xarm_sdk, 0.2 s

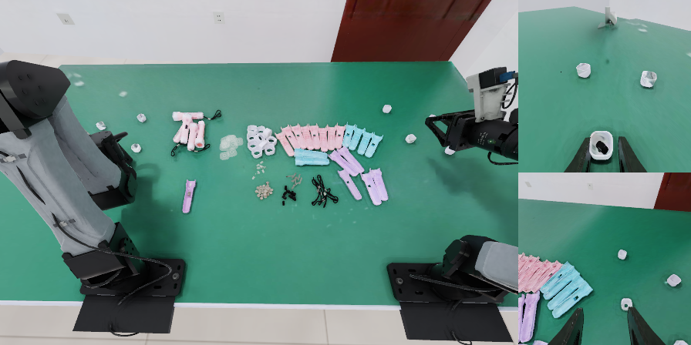R 321 -349 132, 83 30 -47, 30 -95 -6, 42. L 306 505 15, 59 74 -33, 78 -62 0, 27. Camera -68 43 522, 53 3 -85, 2 -100 -2
right.set_servo_cartesian([320.9, -349.0, 132.3, -172.3, -61.6, 11.0])
right.set_gripper_position(389)
left.set_servo_cartesian([305.9, 504.5, 14.9, 179.9, -70.8, 51.7])
left.set_gripper_position(245)

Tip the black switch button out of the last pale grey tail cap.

right.set_servo_cartesian([324.7, -358.5, 147.0, -178.5, -63.1, 15.4])
right.set_gripper_position(400)
left.set_servo_cartesian([306.3, 507.5, 17.0, 182.9, -71.4, 48.9])
left.set_gripper_position(188)
